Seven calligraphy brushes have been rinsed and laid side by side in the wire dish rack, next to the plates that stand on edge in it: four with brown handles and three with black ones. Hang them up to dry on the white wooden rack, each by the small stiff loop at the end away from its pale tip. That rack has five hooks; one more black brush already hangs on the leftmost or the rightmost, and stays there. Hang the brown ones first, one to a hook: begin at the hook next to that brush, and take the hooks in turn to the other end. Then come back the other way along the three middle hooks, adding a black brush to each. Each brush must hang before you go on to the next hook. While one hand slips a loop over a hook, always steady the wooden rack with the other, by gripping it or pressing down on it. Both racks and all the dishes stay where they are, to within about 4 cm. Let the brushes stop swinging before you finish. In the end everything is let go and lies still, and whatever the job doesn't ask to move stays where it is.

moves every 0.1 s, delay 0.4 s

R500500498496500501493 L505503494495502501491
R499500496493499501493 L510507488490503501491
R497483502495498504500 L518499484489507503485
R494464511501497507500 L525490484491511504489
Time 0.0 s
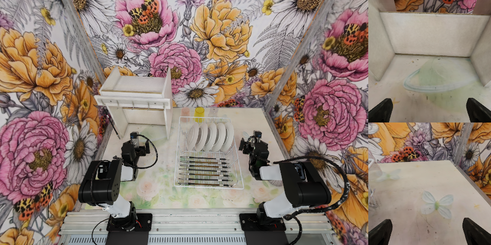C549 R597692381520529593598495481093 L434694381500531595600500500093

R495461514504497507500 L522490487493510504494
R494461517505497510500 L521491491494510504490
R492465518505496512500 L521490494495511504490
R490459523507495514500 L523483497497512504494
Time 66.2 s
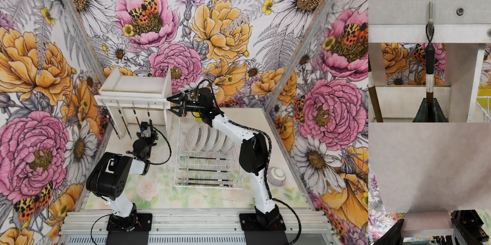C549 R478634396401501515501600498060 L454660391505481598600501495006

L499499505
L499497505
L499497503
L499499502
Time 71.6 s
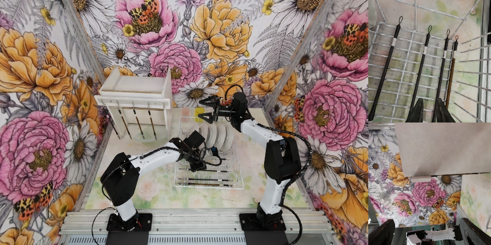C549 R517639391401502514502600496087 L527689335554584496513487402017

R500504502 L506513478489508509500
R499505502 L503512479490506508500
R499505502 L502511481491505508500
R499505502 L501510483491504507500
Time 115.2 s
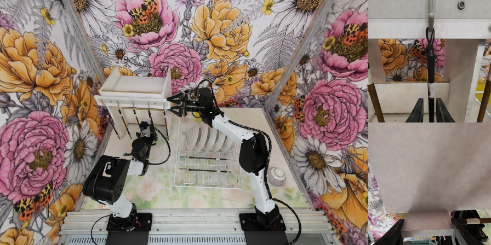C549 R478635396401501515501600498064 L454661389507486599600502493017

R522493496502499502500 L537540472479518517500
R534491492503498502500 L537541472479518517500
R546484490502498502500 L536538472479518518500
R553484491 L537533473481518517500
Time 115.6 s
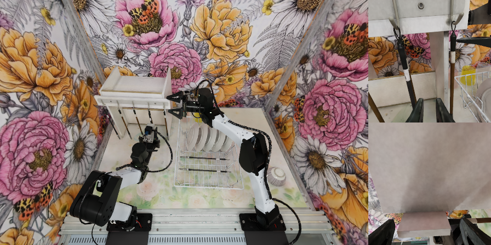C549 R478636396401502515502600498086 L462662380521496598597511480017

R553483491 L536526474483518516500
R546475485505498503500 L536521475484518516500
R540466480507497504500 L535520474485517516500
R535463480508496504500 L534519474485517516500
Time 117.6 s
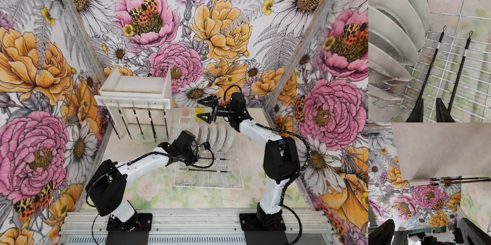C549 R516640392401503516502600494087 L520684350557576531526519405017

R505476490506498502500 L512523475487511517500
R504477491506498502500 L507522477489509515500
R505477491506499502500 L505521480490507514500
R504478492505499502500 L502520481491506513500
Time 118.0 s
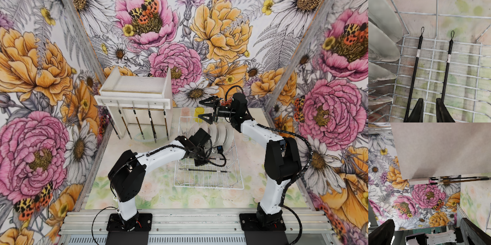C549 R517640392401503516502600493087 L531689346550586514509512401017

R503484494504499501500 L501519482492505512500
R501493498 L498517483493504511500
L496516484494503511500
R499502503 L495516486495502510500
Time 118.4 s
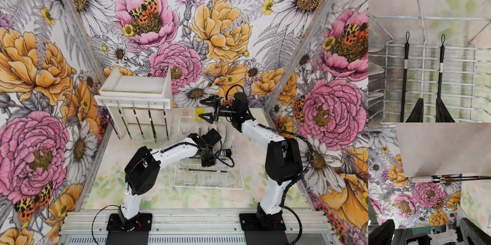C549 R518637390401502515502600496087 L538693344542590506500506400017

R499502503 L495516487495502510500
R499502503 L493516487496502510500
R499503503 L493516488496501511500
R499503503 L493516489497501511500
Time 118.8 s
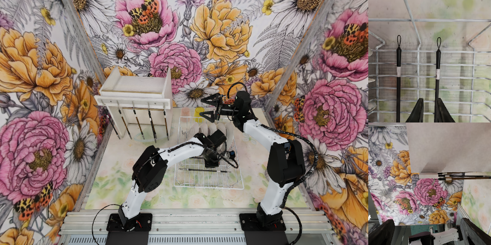C549 R519634389401501514501600499087 L541696343538592502497503400017

R499504503 L494516490497501510500
R499505503 L491514489497501509500
R499505502 L489512489497501509500
R500506502 L488509489497500508500
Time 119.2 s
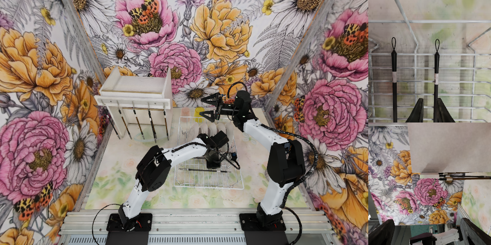C549 R519633389401501514501600500087 L543698343536593500495502400017

R500505502 L488509489497500508500
R500504501 L489509489497500508500
R500502501 L489509489497501508500
L490508490497501507500
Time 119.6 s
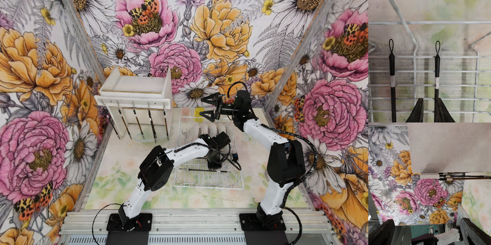C549 R519633389401501514501600499087 L544700343534594500495502400017

L492506494497500505500
L494503497498500503500
L497500499
hold
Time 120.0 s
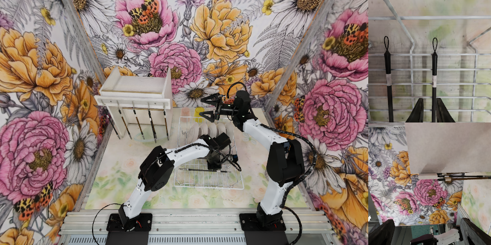C549 R518634389401501514501600498087 L543701341531595499494501400017

hold
hold
hold
hold
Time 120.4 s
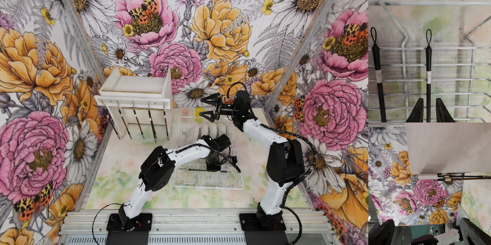C549 R518634389401501514501600499087 L541702339527596497494499400017

L501503501
L502506501500500501500
L502510500500500502500
L502513501501500503500
L501513501501500504500
L502511501501500503500
L502507500
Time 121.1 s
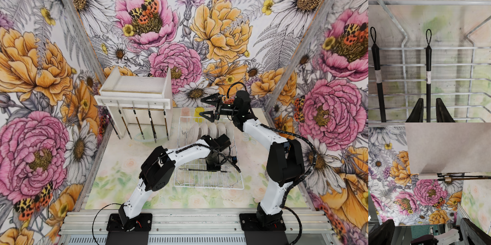C549 R518634389401501514501600499087 L541702340527596497494499400017

L501506499501500502500
L501507499501500502500
L502509499500500503500
L501509499
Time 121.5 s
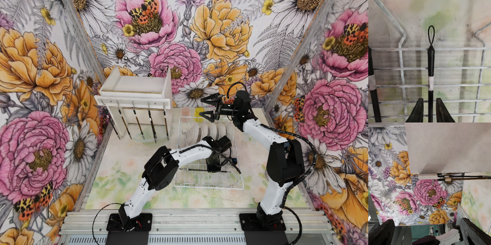C549 R518634389401501514501600499087 L541706340524597497494499400017

L501508500500500503500
L499506499
L499504499
L499503498
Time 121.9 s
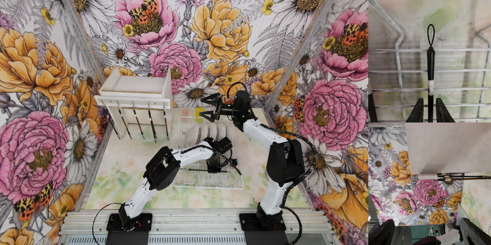C549 R518634389401501514501600499087 L542708340522598498493499400017

L499502498
L499502498
L499502498
L499502498
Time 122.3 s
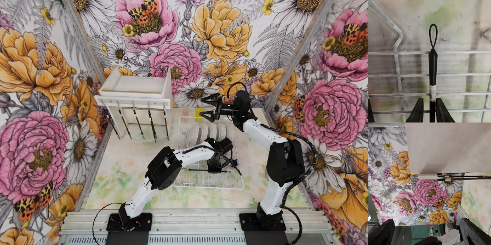C549 R518634389401501514501600499087 L542710340520598498493499400017

L499502498
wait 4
L499501500500499500483
L499501500500499501483
L499501500500500500494
L499501499500500500495
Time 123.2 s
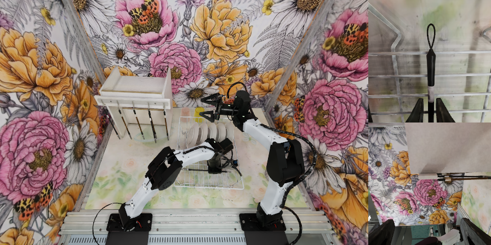C549 R518634389401501514501600499087 L542710340520598498493499400017

L499501499500500500495
hold
L502492500501500499495
L505484500502500497495
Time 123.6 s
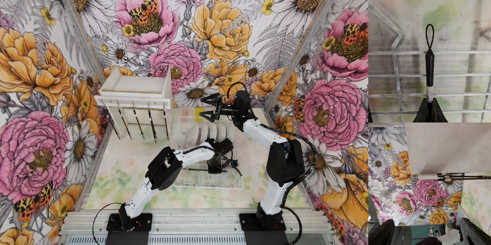C549 R518634389401501514501600499087 L542710340520598498494499400006

L506469501504500494495
L508454502506500490495
L509447502507500489495
L505437504510498486495
L501434504511497486495
L498435505511496486495
L501447506509496488495
L500449509511494488495
L496449511512491488496
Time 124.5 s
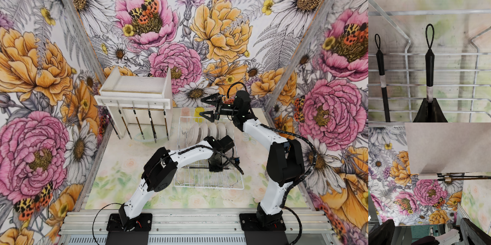C549 R518634389401501514501600499087 L543700340526596503494505400006

L494446513513489488496
L494438517516487485496
L493436521518485483496
L494448518516487485496
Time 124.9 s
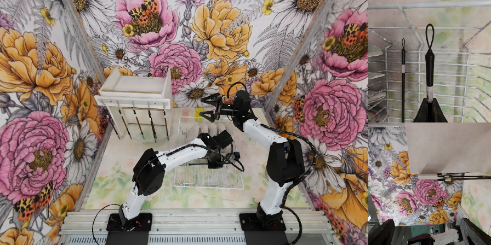C549 R518634389401501514501600499087 L541688341533594511499512401006

L490449521516485484496
L487449524518484483496
L490456521515487485496
L487452522516487483496
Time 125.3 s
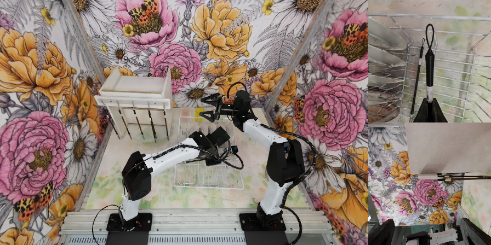C549 R518634389401501514501600499087 L538676344539589526512523403006

L483451525517486481496
L472455526518484480496
L467452528519484478496
L466453528520484477496
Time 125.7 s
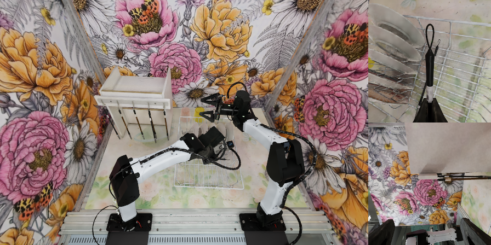C549 R518634389401501514501600499087 L534669346542582539524532408006

L466454528520485477496
L465457527520486477496
L464458526520487477496
L463459524520488477496
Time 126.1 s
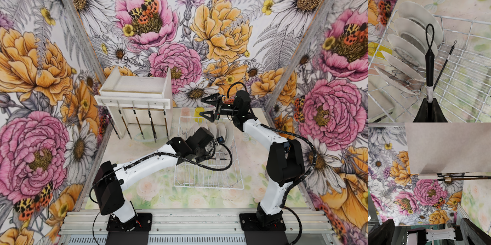C549 R518634389401501514501600499087 L523665351544573553539538416006

L463458523520488477496
L464459522520489477496
L464460521520490478496
L464460519520491478496
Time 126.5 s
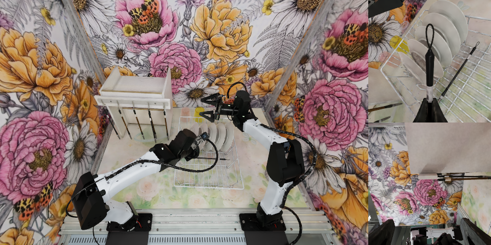C549 R518634389401501514501600499087 L510662356544560567555540427006

L464460518520491478496
L464460516521492478496
L463460515522493478496
L463460515522494479496
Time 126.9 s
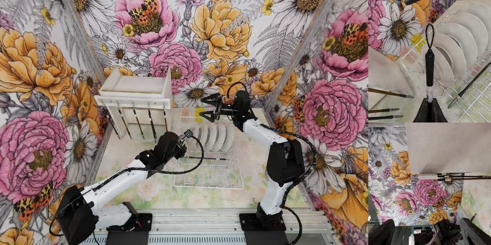C549 R518634389401501514501600499087 L496661361541547578569540440006

L463458514523494479496
R489501502499501500500 L464456513524494479496
R478502504499502500500 L464456511525495480496
R465502506 L463455510526495481496
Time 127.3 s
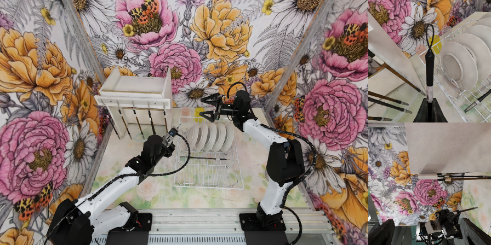C549 R518634389401501514501600499087 L482662366536534587581535452006

R456502506 L463454509527495482496
R453502506 L463455508527495483496
R455502508497503499500 L463458508526495484496
R460502509497503499500 L464463508524495485496
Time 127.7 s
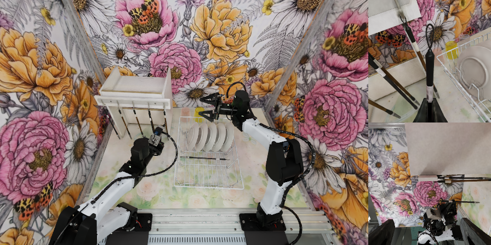C549 R516634391401501515501600499087 L468662370530521593590526465006

R462502509497503499500 L467465507523495487496
R467503507498503499500 L472466506522496489496
R470503506498503499500 L475468505521496491496
R474503505498502499500 L479469504520497493496
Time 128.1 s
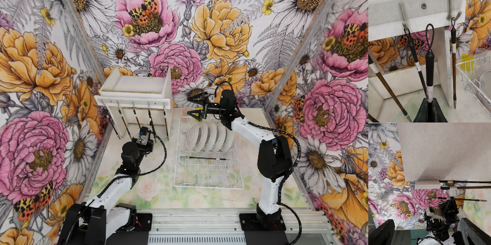C549 R501634392401501513501600499087 L454660374521506598596517478006

R477502505 L481470504518497494496
R481501504 L485471503517497495496
R483502502 L487471503516497496496
R485501501 L490472504515498497496
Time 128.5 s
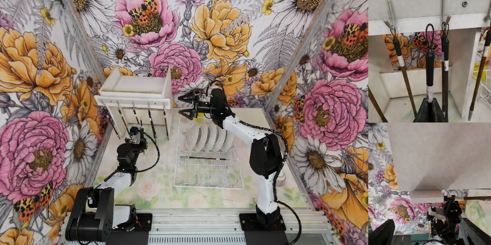C549 R491635394401501514501600499087 L444662378513497599599507487006

R486501501 L489472504514497498496
R486501501 L490471505513497498496
R487502501 L490469506514497499496
R487502500 L491467507514498500496
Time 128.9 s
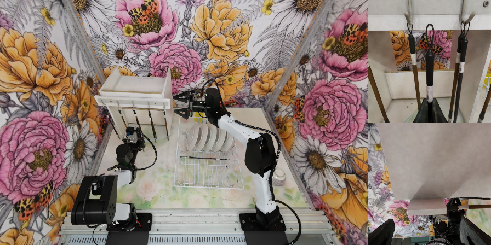C549 R486635395401502514502600499087 L440663381510493599600502491006

R488502500 L491466508514498500496
R488501500 L492464509514498500496
R488500500500500501500 L493465509513498501496
R490500500 L493465507513498501496
